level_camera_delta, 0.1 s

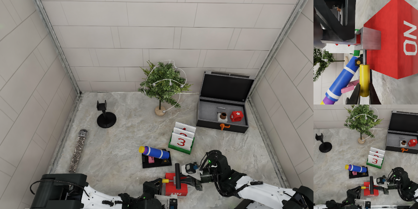R 106 811 269, -92 39 2, -2 1 -100, 20. L 24 840 263, 50 43 75, 0 87 -49, 15. Camera 922, 1 76 65, 100 -1 0

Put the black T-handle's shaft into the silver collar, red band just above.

R501500500500500500513 L502500499500500500485
